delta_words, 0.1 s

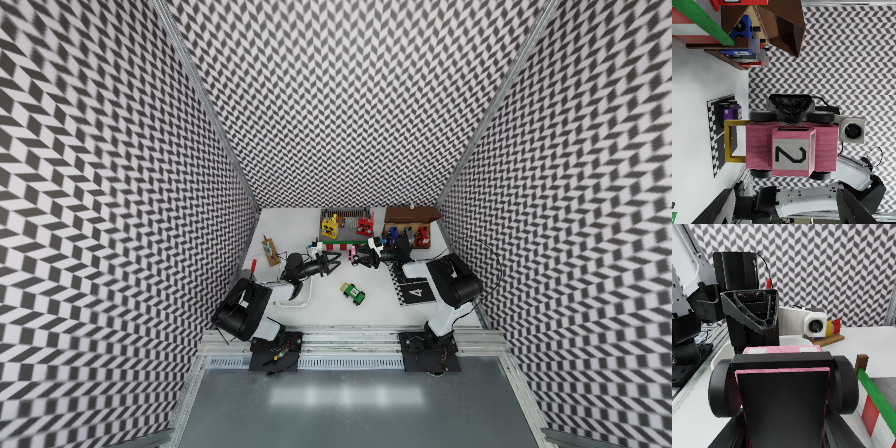R 81 708 406, -100 -1 0, 0 1 100, 42. L 1 710 387, 94 2 35, 2 -100 1, 64. Camera 896, -1 77 63, 100 1 0

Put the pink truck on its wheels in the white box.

R right 0 close 42 L right 6 away 1 tipaway 0 open 1
